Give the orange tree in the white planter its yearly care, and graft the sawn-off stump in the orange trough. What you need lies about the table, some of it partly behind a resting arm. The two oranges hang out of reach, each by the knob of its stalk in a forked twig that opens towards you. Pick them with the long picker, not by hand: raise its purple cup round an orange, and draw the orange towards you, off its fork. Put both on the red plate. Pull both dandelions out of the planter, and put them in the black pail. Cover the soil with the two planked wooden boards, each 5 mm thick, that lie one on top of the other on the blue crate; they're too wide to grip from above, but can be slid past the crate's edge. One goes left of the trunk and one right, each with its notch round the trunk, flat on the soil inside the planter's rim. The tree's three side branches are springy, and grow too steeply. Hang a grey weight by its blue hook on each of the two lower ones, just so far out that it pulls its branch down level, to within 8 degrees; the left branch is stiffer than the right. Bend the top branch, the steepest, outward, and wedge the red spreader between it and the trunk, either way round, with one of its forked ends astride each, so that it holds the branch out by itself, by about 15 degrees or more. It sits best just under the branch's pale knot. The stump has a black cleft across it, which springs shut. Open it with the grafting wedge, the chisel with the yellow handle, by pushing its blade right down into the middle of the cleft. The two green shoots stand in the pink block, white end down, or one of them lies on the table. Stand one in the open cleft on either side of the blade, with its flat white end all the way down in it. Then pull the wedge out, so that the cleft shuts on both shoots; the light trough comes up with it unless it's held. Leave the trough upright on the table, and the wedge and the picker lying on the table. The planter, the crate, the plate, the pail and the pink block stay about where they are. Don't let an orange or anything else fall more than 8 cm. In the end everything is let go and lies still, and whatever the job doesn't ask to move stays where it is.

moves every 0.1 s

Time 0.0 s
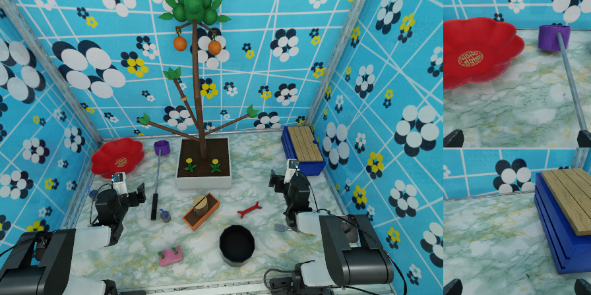C549 R561680372506530595600503493093 L402688363494539592600497507093

R486501499497496499460 L512499502498503500460
R471503497495492498460 L524499504496506501460
R458501497494488497470 L535496506495508501471
R454494499495487497490 L539488510497510501491
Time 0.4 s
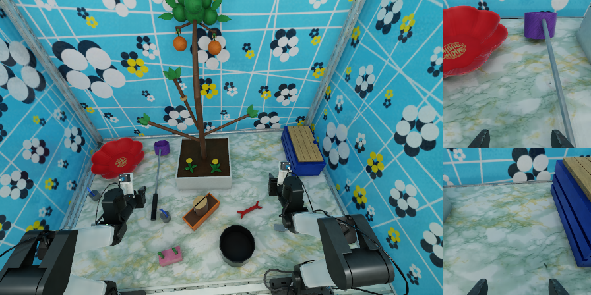C549 R551684371497537593600501502048 L410691362501545589600498500048

R456490501496487497494 L538483512499509502495
R469490502498492498500 L525484510500506501500
R469491501498491498500 L525485510500506502500
R466490501498490499500 L527483510500506502500
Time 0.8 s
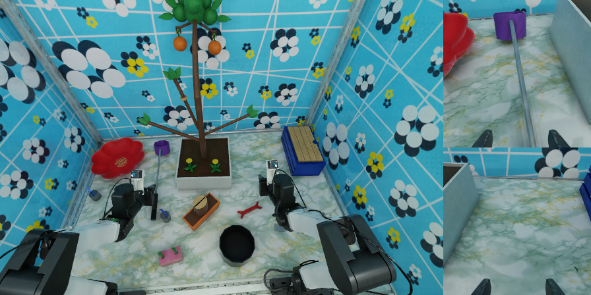C549 R540683370487542590599500514045 L421689364509548587600498490045

R457486502499488499500 L533479513501508502500
R464486503500490500500 L529480511502507501500
R464488502499490499500 L528483511501507501500
R462491501498489499500 L531485510500508502500
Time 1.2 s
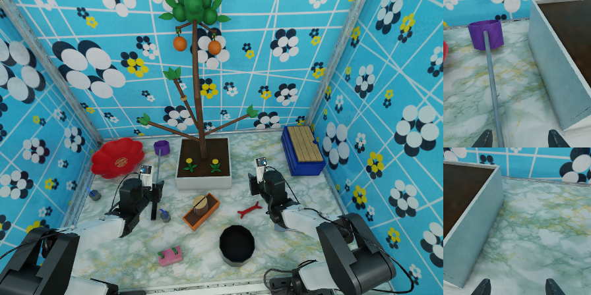C549 R528680371478543588597499525045 L431685366517548586598498482045

R454491500497487499500 L539484512499510502500
R463494501497489499500 L531487510499508501500
R463495501497489499500 L529489510499508501500
R461494501497488499500 L531489510499509502500
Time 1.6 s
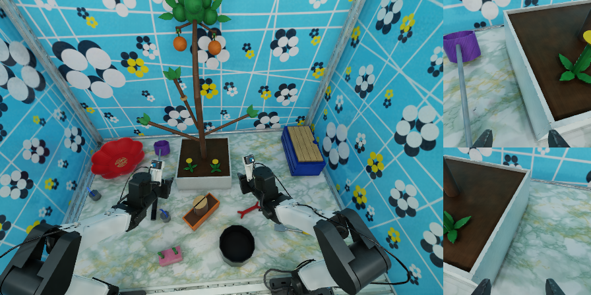C549 R516678371469545584593499535045 L441682368524549584596499473045

R456492500498487500500 L535486512500510501500
R460491500498488500500 L534485510501510501500
R467492500499490500500 L528486509501508501500
R472493501499492500500 L523489508501506501500
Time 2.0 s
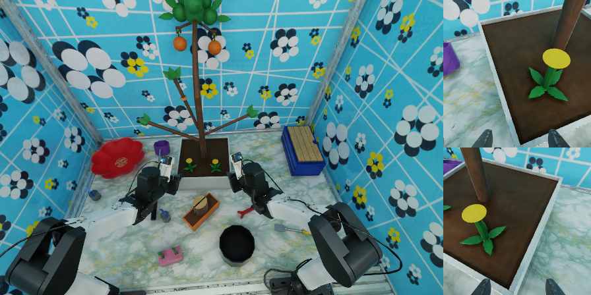C549 R505676371460547579589499545045 L450679371531549582594499465045

R475493502499492500500 L521489508501506501500
R478493502499493501500 L518489507502505500500
R481493502500494501500 L515489507502505500500
R483493501500495501500 L513489506502504500500
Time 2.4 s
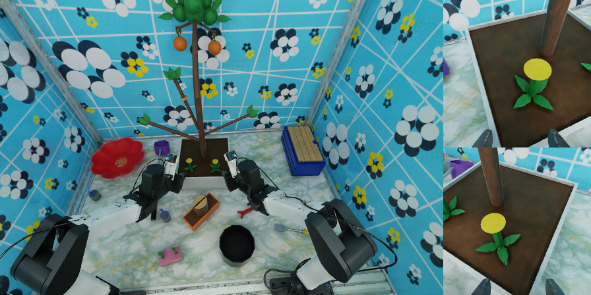C549 R501675372457548577587499550045 L454678372533549580593499462045

R483494501500495501500 L513489507502504500500
R484492502501496501500 L514488507502504500500
R484492502501496501500 L514488507502504500500
R485492502501496501500 L513488506502504500500
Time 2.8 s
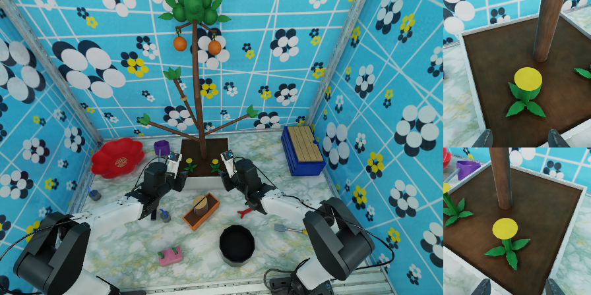C549 R498675372455548576586499552045 L457677373535549580592499460045

R488493503501497501500 L510490505502503500500
R491494503 L508492504502502500500
R492495502 L506492504
R492495502 L506492504
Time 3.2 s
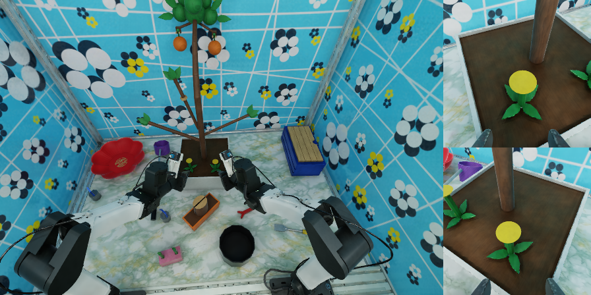C549 R497674372454547575585499552045 L458677373536549580591499460045

R492495502 L505492504
R494495501 L505492504
R496497500 L504492504
R498499500 L503495503
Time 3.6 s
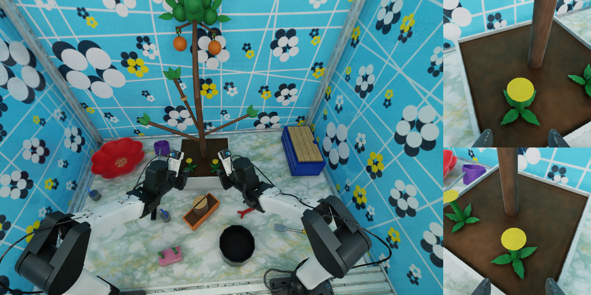C549 R495673372453547575584499554045 L459675374536548580591499459045

L502498501
hold
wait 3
R496502506 L502502506501500500500
R491504511501500501500 L505504513502500499500
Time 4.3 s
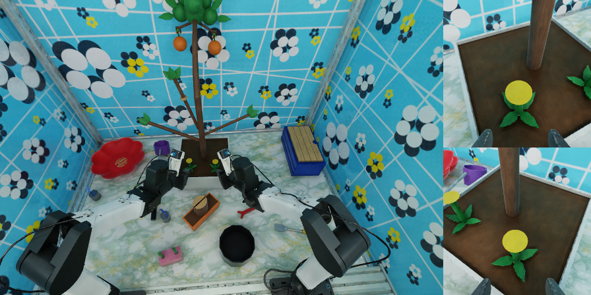C549 R494674373453547575584499554045 L459676374537548580591500458045

R488508516 L507507518
R488509515 L507505518
R489504514502500502500 L506500517503500498500
R490498512503500503500 L505496514504500498500
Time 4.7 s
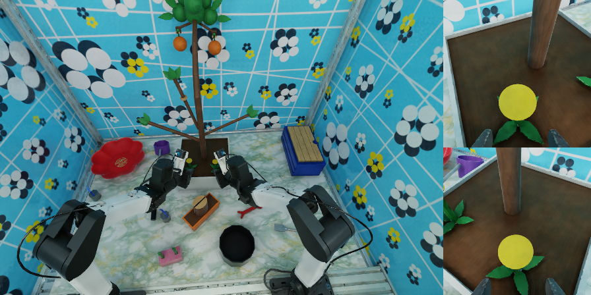C549 R491680377453550573584499554045 L461681378537550579591499458045

R491495512504500503500 L504494513504500498500
R492495510504500503500 L503495512503499499500
R493497509503500502500 L503497511503499499500
R494497509503500502500 L502497511
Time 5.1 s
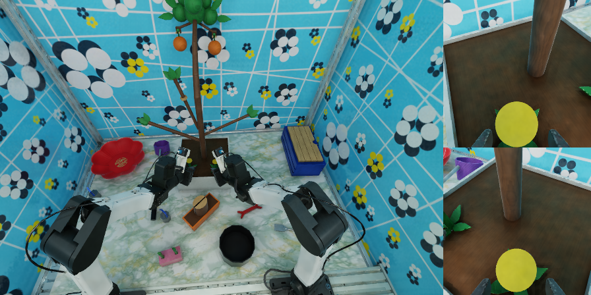C549 R490681380453549573584499554045 L463681381537549579591499458045

R495496508503500502500 L501498508
R495496507503500502500 L501497508
R495496507502500502500 L501495508503499499500
R496495506503500502500 L501494507503499499500
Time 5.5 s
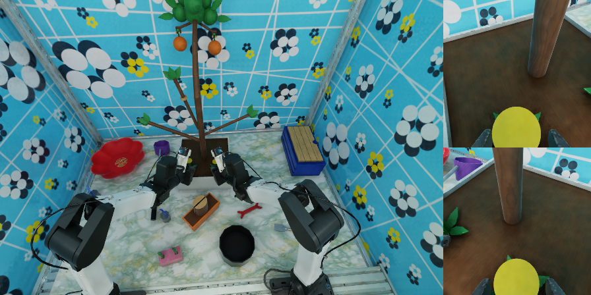C549 R488681381453549573584499554045 L463682382537549579591499458045

R497495504503500502500 L500494506503499499500
R499495503502500502500 L499494505503499499500
R499495502 L499494504
R499496502 L499494504
R499496502 L499494504503499499500
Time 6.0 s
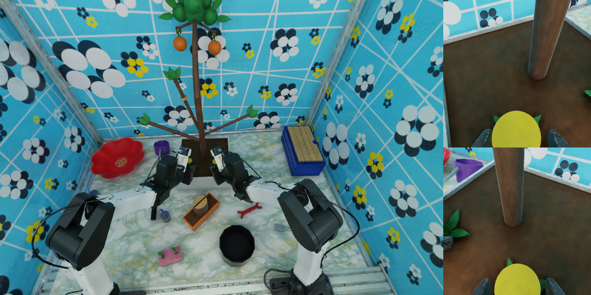C549 R488681382453548574584499554045 L464682383537549579591499458045

R499496502 L499495504
R500497502 L499496503
L499498502
hold
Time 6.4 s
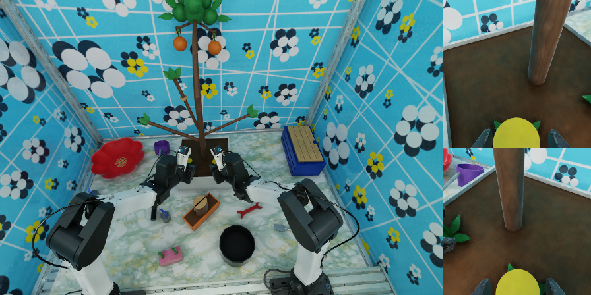C549 R488680382452547574584500555045 L464681383538547580591499458045

hold
hold
hold
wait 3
R500501499500500500460 L499500500499500500460
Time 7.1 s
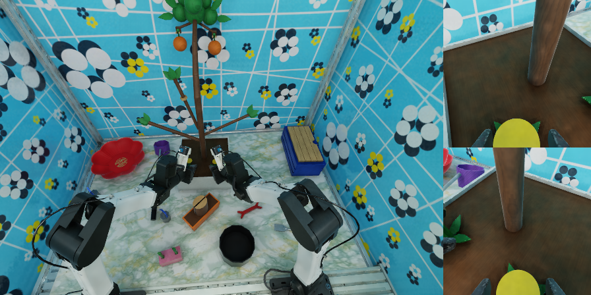C549 R488680382452547574584500555035 L464681384538547580591499458035

R500501499500500500460 L500501500499500500460
R500501500500500500475 L500501500499500500476
R501501500500500500490 L501502498499501500492
R501501500500500500490 L500502498499501500492
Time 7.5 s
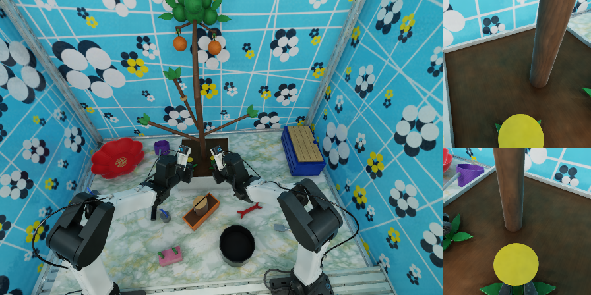C549 R488680382452547574584500555010 L464680384537546581591500459009

R500500499500500500490 L501503498499501500492
R501496497498500499490 L500498496497501501492
R503492496497500497490 L499494494495501502492
R504481495495500497490 L498481493494501502492
R505470493494500496490 L498470491494501502492
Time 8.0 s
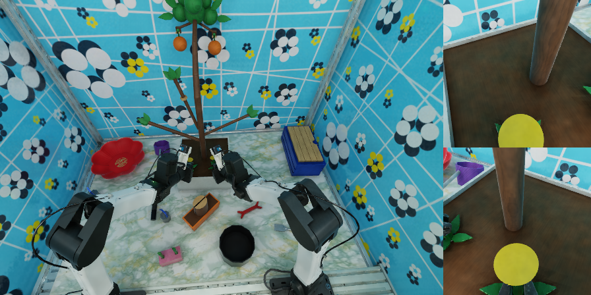C549 R487679382452549573584500555010 L464680384536550578591500458009

R507462482494496494490 L500461480495505503492
R509459470493493492490 L502458469496510504492
R512467458491490490491 L501469456494513506492
R512478451490488488492 L501483445490515509492
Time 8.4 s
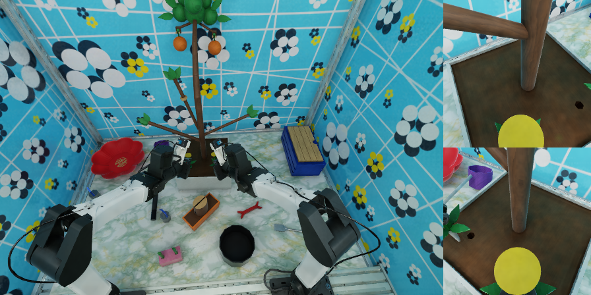C549 R489667376451554569581498559009 L464667378540553575588501452009

R511485448490486487492 L502491442490516509492
R508491457491488489492 L502500452491514508492
R509489457492487489492 L501500453492514508492
R510486456493487489492 L501497452493514509492
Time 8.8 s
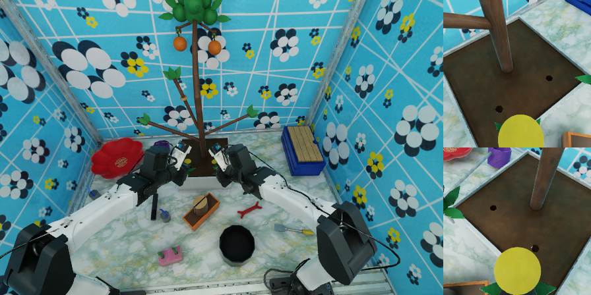C549 R491665365450564558573496568009 L464663366546560566581504441009

R511483454494486490492 L502493451494515508492
R511482450495485491492 L505491449496515507492
R512485448495485491492 L507493449496515507492
R512494450494486490492 L507500451495514507492
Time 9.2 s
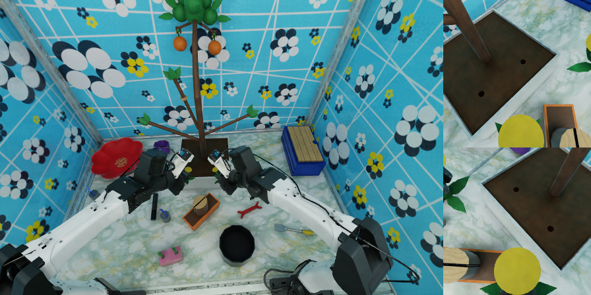C549 R493661353448570549563493577008 L467658353551564558571507430009

R512500453493487490492 L505507454494513507492
R514507457492489490492 L499513453493512508492
R516510458492489490492 L495517449492512510492
R517512457492489489492 L493518444491513511492
